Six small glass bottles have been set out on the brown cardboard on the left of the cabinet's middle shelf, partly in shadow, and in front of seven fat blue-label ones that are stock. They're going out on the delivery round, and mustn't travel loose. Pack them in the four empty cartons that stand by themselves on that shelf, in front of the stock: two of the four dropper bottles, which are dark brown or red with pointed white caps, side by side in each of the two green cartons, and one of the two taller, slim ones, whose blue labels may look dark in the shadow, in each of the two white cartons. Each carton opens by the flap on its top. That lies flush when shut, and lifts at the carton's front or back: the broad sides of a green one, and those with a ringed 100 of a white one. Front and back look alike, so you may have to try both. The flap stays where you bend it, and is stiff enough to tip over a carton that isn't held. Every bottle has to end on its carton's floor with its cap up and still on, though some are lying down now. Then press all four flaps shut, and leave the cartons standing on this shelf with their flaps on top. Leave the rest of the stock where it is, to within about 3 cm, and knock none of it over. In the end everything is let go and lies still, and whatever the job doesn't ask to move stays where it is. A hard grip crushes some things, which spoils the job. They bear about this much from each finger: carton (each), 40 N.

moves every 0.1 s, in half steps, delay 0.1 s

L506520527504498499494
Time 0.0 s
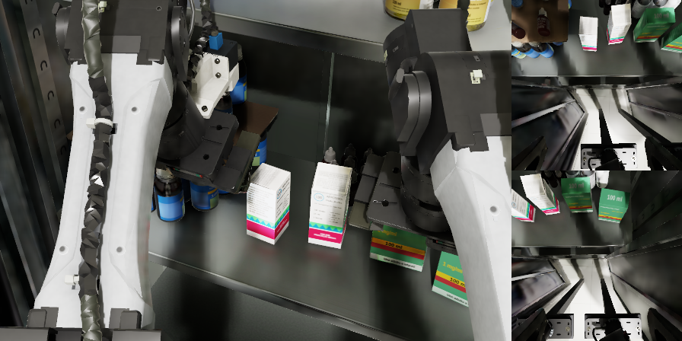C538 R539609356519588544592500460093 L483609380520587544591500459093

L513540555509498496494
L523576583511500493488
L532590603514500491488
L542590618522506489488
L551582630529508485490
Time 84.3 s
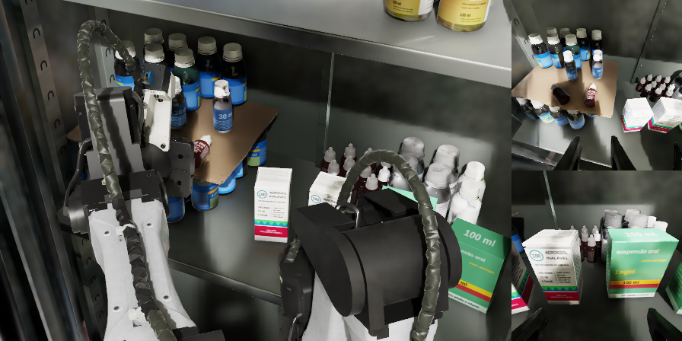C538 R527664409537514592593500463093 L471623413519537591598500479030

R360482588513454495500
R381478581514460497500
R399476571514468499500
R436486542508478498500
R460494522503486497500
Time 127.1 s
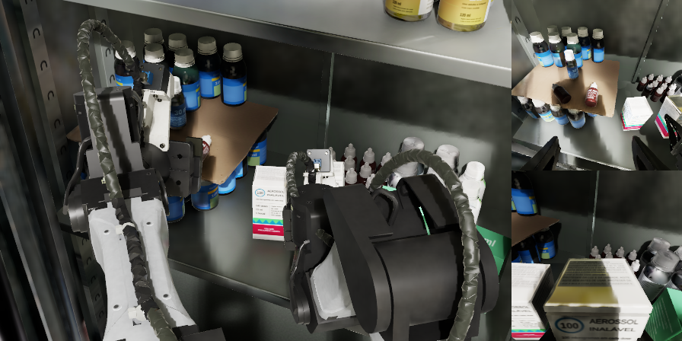C538 R522653424512522597599487491049 L470623413518538591598500480069

R452508435456420471500
R452504433463418472500
R450494436471416472500
R449480438480414474500
R445470433486414476500 L526502488500508482500
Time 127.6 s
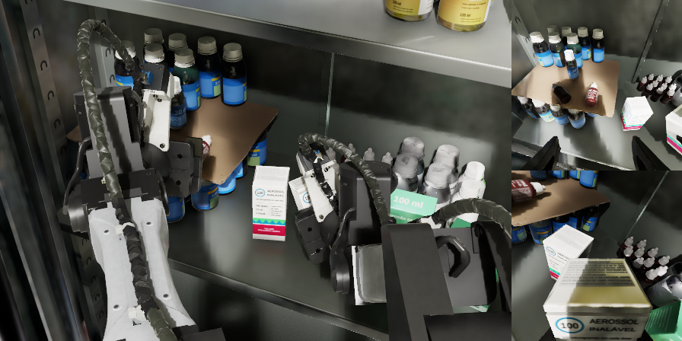C538 R518651415477543587589475537049 L470623413518538591598500480069

R444466425489412480500 L551504474499518461500
R439460415492412485500 L574508458499528441500
R438456408495414489500 L589520449495538427500
R443456415498426492500 L585520450497542423500
R449458423501438496500 L576512454498542422500
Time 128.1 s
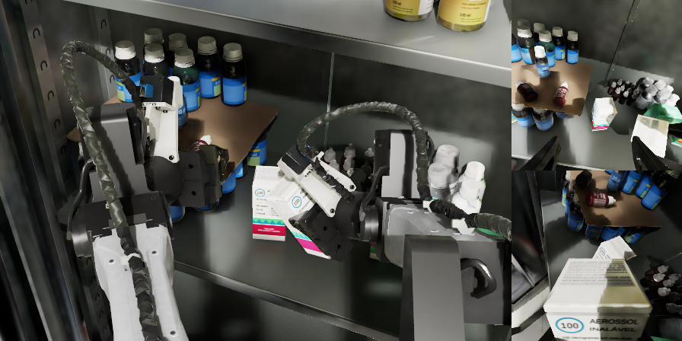C538 R512644406446551566559468574049 L481623407539529587591475467069

R465468448502460500500 L569508453499542426500
R481476470502480501500 L569508451500546430500
R489480480500490502500 L563520453497540451500
R491478486500494502500 L554532457495536470500
R491478486501494504500 L536518471499524486500
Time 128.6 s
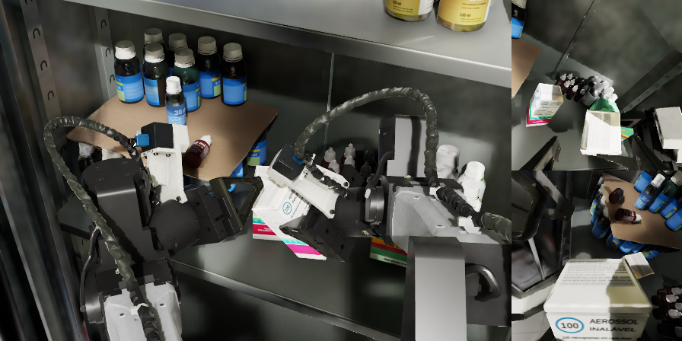C538 R508641401436553556545466583049 L493628398567509574563440450069

R491478488503494503500 L521514483498514492500
R491478486503494503500 L510508491501506496500
R491478486503494503500 L505510495
R493480487501496504500 L503514495
R494486493 L503516495
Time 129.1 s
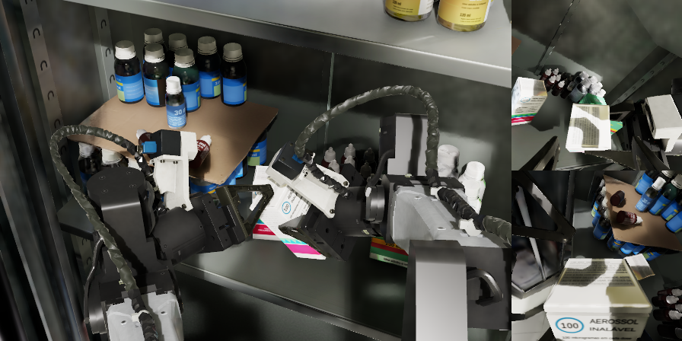C538 R508640400435552556544466583049 L496628395573506569556438446069

R497494497 L501514498
L502508500
hold
hold
hold
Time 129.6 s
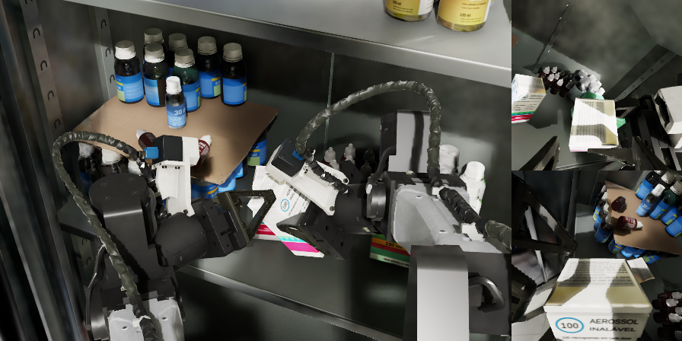C538 R507638399434551555544467584049 L497629395573505568556438445069

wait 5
L508506517503494505500
L516512533506488509500
L527514537506492509500
L525510535508494506500
L502508534509496504500
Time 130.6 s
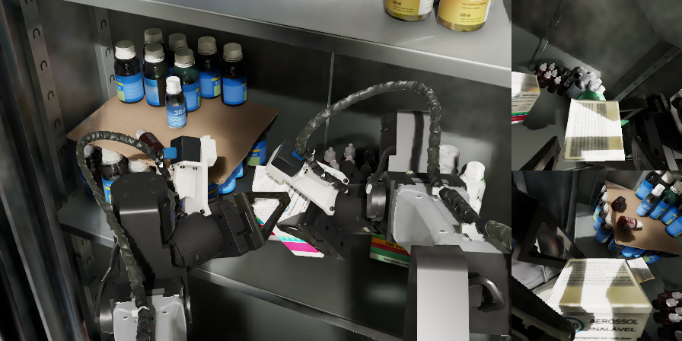C538 R507638399434551555544467584049 L502632397574508567556438445069

L484508530509498504500
L476502522505498503500
L478494509502500501500
L468488512
L460482513497494503500
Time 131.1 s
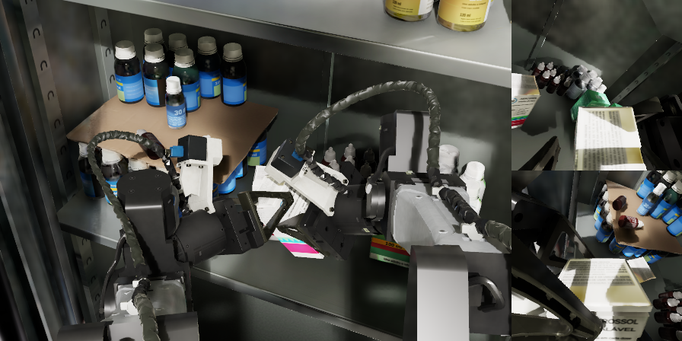C538 R507639399434552555543467584049 L502634400577507564554439442070

L451476518497494503500
L445476521499494502500
L443488528501494504500
L446498533503498505500
L451520536499498502500
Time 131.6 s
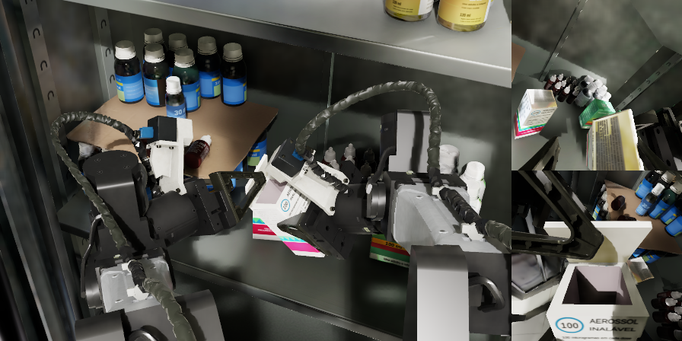C538 R508638399434551555544466583049 L493630404573507568557440444070

L455528537499498502500
L472514523
L484488512512502506500
L491476506514502507500
L493476506512502506500
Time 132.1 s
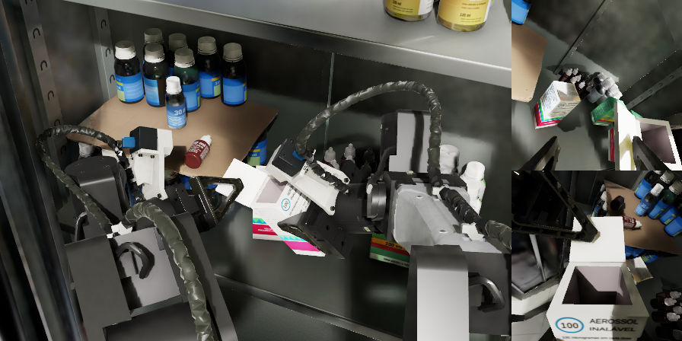C538 R508638400434551556544466583049 L487637409572510568557435450070

L493478506511502504500
L493480506509502504500
L495484503507502504500
L499492502
hold
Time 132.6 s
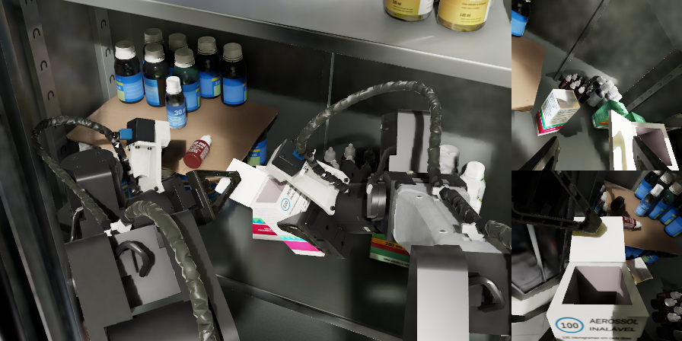C538 R507638400434551555544466583049 L486634409572508568558440446070

L501506498
L500506498
L500504498
hold
hold
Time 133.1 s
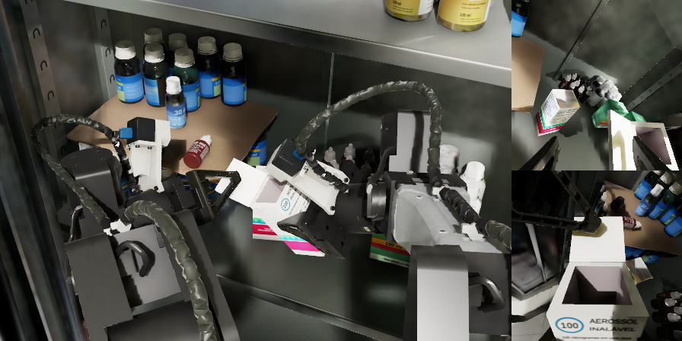C538 R507638400434551555544466583049 L486634409573509568558439446070

hold
hold
hold
L486488485500502498494
L472478467495502497494
L456464496501494506488
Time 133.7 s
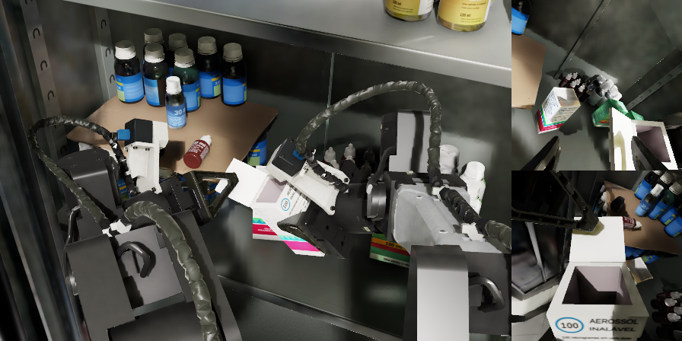C538 R507638400434551555544466583049 L484634408572509569558438447066

L453458529507488513488
L451478579508482525488
L439498611506476534490
L437516636506474546493
L445528644506476554500
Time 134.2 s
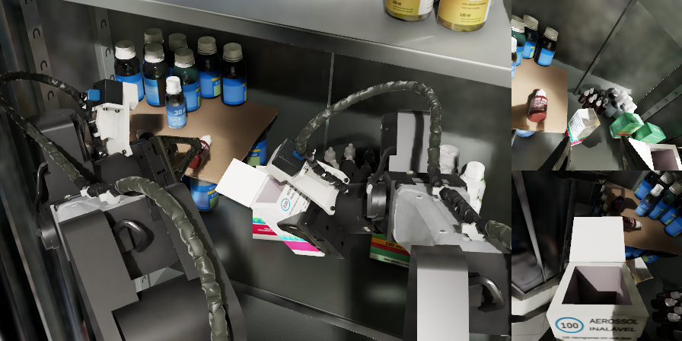C538 R507638400434551555544466583049 L473626420564513575570450449046

L450536647507476558500
L450540647506476560500
L449542645506476560500
L450540647506478560500
L461536626505482550500
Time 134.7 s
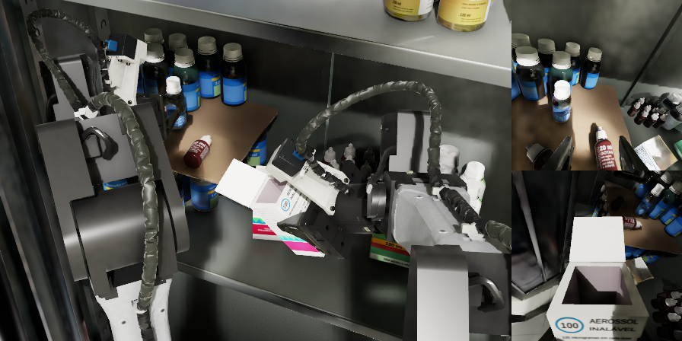C538 R507638399434551555544466583049 L464629449549527583587481455045

L473532605503486538500
L485526561499490523500
L493520532499494513500
L499518513497496507500
L500518508
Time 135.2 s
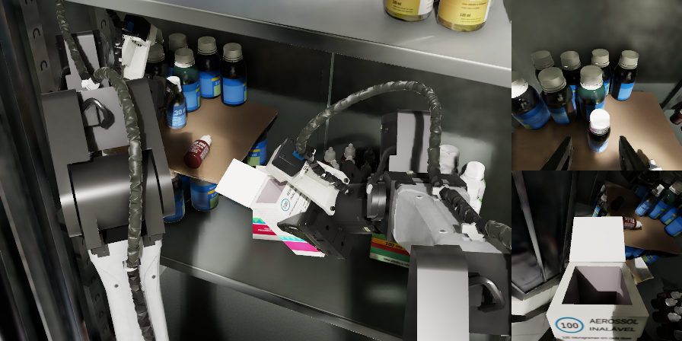C538 R507638399434551555544466583049 L459631464539533586591499459045

L502516508
L504516507
L504516507
L503512505
L501506504
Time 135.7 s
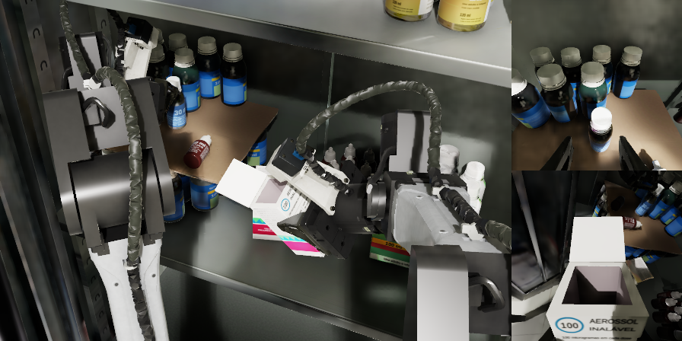C538 R507638399434551555544466583049 L459633465538534586592500460045

hold
L500496502
L500496502
hold
hold
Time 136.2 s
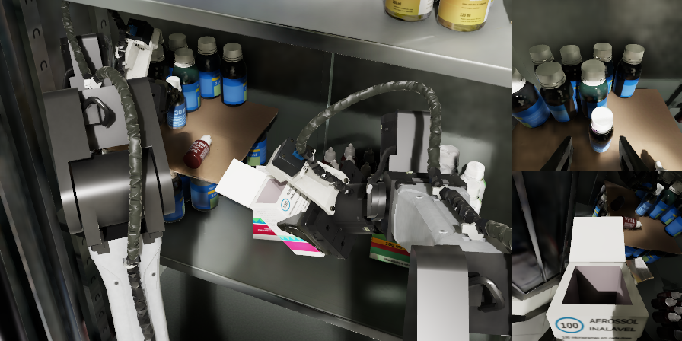C538 R507638399434551555544466583049 L459634465537535586592500460045

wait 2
L509500504500500500494
L514502509500498500494
L519504522
L518506533
L512504536
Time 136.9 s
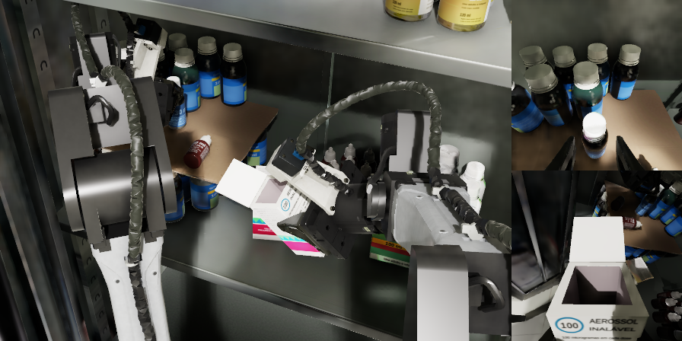C538 R507638399434551555544466583049 L462634467538535586591501460039

L510502533501498498500
L503498520
L498494511
L497494503
L497492503
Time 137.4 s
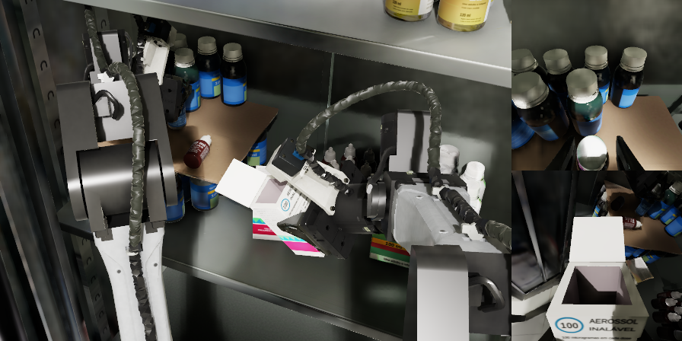C538 R507638399434551555544466583050 L465636472538535586591500459039

L497494503
L496494501
L498496500
hold
hold
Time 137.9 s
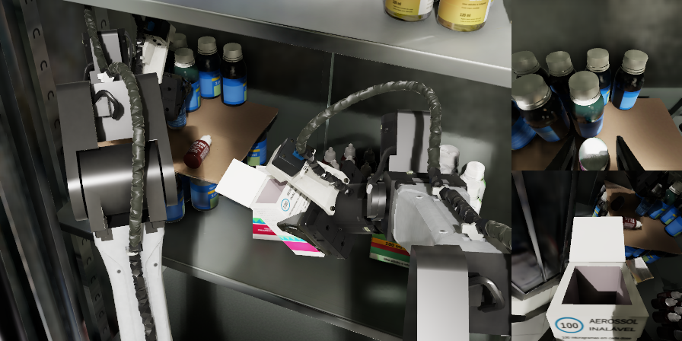C538 R507638399434551555544466583050 L464635472538534586592500460039

hold
hold
L498500499500500500494
L495502497500500500494
L498502499500500500488
L500502498500500500488
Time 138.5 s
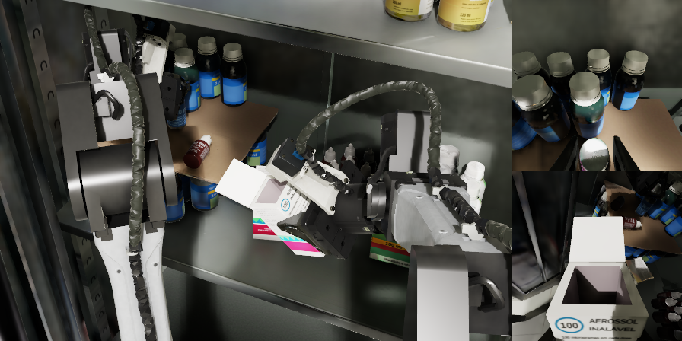C538 R507638399434551555544466583050 L464635472537534586592500460032

L502476489503504497488
L504450481509506494488
L503424452527516482488
L502400421547524471488
L499392387553522463494
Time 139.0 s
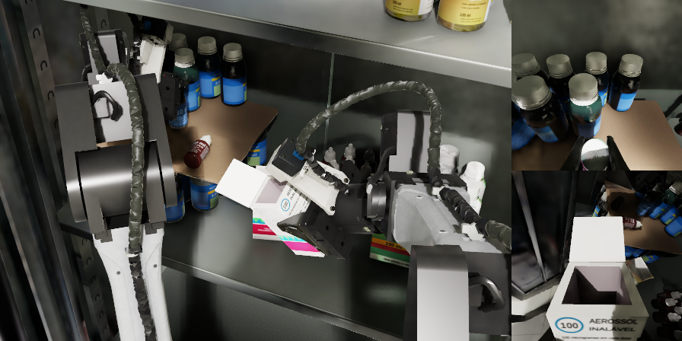C538 R507638399434551555544466583050 L464634470541530586591496458022

L502386374555520463494
L516386365547512463494
L523386359539506464504
L528394356529500465500
L526402356521496464500
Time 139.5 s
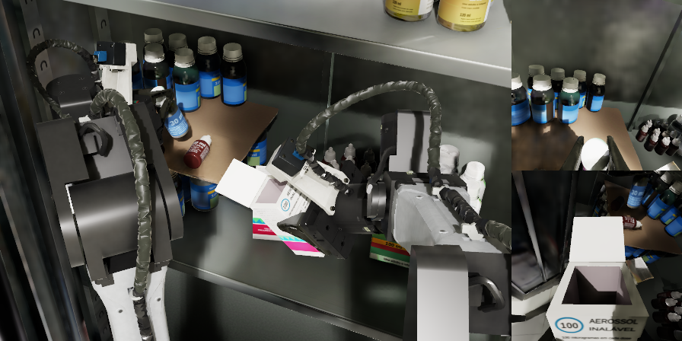C538 R507638399434551555544466583050 L463623446546500589587481455022

L527420358512494464500
L528440362502494463500
L539458368492500465500
L546474372482506467500
L556502397472520476500
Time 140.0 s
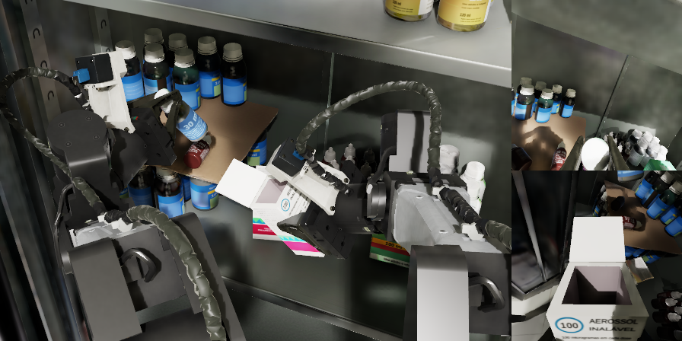C538 R507638399434551555544466583050 L471607418542484589583468455022

L564530420461532482500
L568554449453540490500
L572560465452542495500
L572550473469532499500
L570542476488520501500
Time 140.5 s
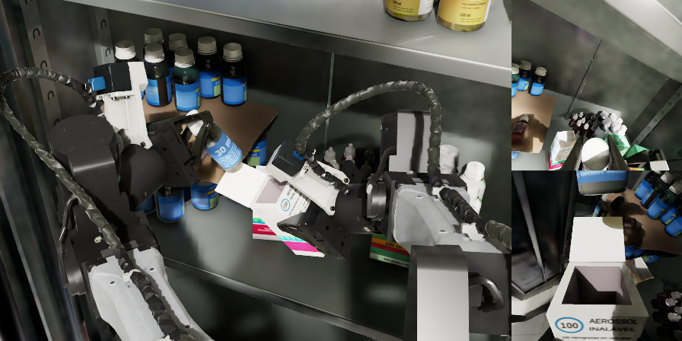C538 R507638399434551555544466583050 L483607404557495582572455448022

L545532483497510503500
L518524490
L498514499
L496512499
L496514499
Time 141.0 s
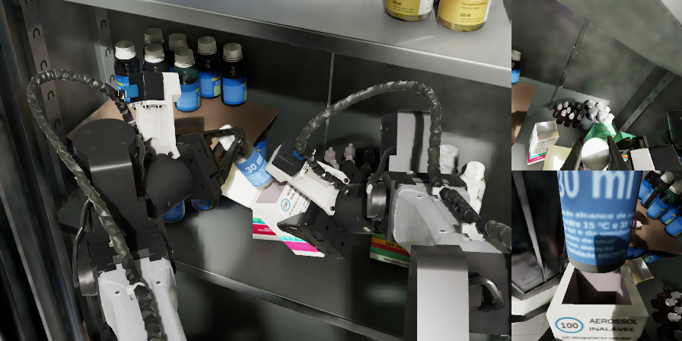C538 R507638399434551555544466583050 L491610401564497577567454442022

L498514499
L498512499
L498510500
hold
hold
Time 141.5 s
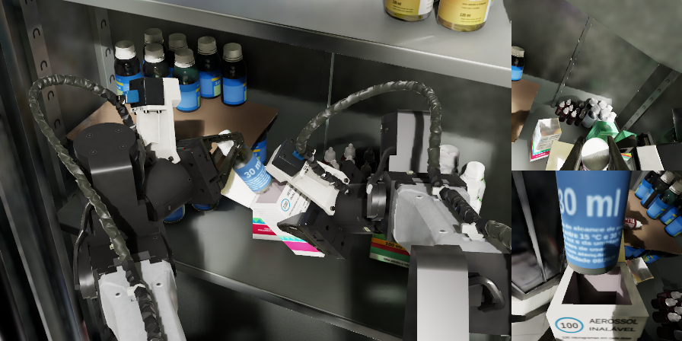C538 R507638399434551555544466583050 L490612402563499578568453444022

hold
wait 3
L507506503493502504500
L516514507486504509500
L518510508490504509500
L520494506499502506500
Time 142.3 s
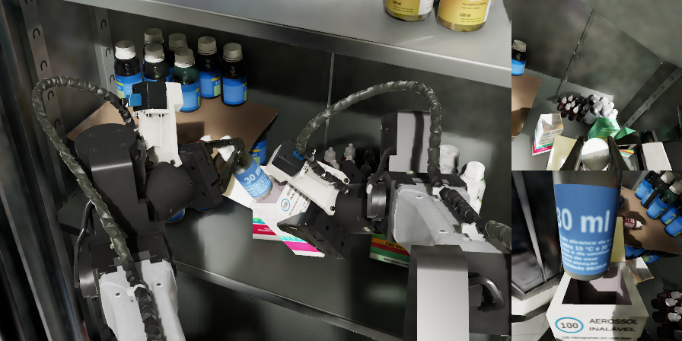C538 R507638399434551555544466583050 L491614402563503578569453445022

L517500504502502501500
L519508502
L515508501
L511504502
L505496503
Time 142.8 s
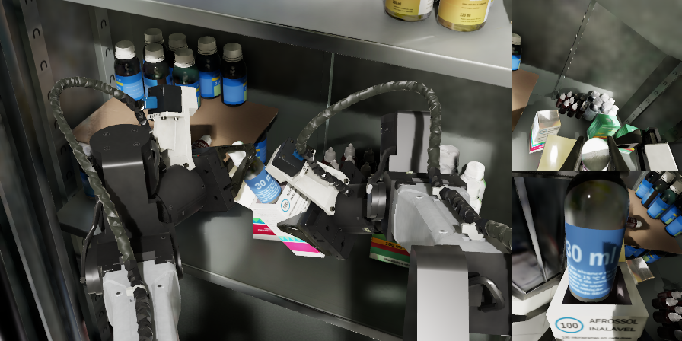C538 R507638399434551555544467583050 L494616402563505577570453446022

L504492501
L506490501
L506492501
L506492501
L502494500
L502496500
